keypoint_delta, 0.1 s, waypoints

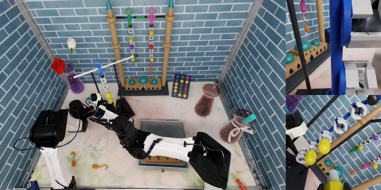R -141 570 424, -33 8 94, 61 -74 28, 22. L -211 703 542, 88 1 47, 47 1 -88, 20. Camera 847, -2 76 65, 100 3 0

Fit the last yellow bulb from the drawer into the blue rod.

R472479520492473500483489494 L500500499494499513505499493
